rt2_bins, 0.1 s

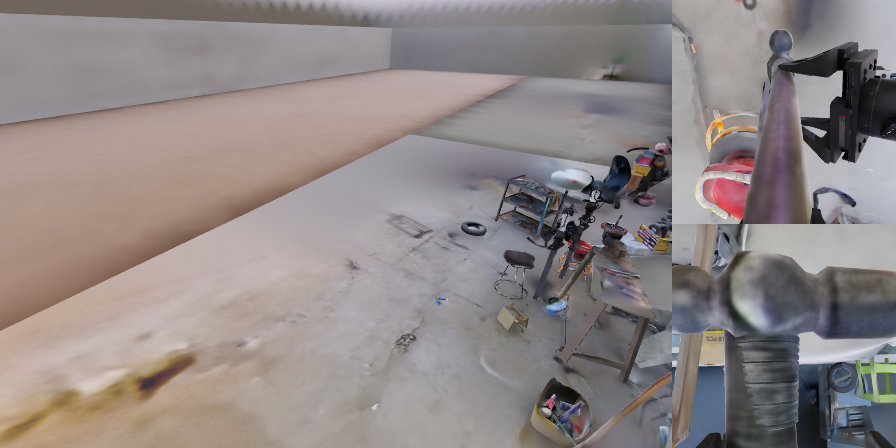R 18 112 605, 74 33 -59, -39 92 2, 69. L 40 108 789, -5 -1 -100, -95 -30 5, 22. Camera 933 -3725 2513, -70 52 -49, 59 80 0

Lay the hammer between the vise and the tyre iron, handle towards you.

0 130 129 127 128 128 128 65 128 128 128 128 128 128 255
